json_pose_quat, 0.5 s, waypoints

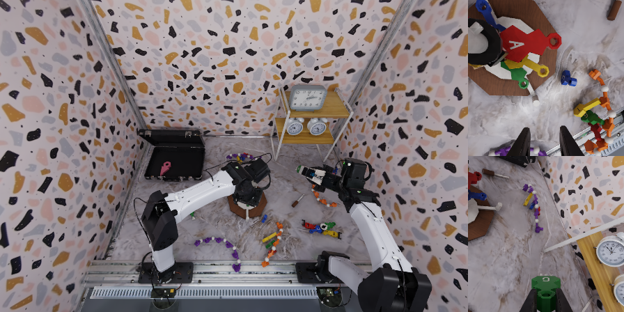R 321 -242 239, 71 53 -46, 68 -34 65, 15. L 227 -23 166, 14 -26 -96, -43 -88 18, 28. Camera -129 62 879, 64 -2 -77, 0 -100 2
{"right": {"position": [0.321, -0.242, 0.239], "rotation": [0.047, 0.634, 0.572, 0.519], "gripper": 0.015}, "left": {"position": [0.227, -0.023, 0.166], "rotation": [0.112, 0.966, -0.212, 0.095], "gripper": 0.028}}

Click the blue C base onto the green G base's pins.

{"right": {"position": [0.256, -0.285, 0.236], "rotation": [0.048, 0.623, 0.531, 0.572], "gripper": 0.000}, "left": {"position": [0.210, -0.063, 0.120], "rotation": [0.053, 0.942, -0.304, 0.134]}}
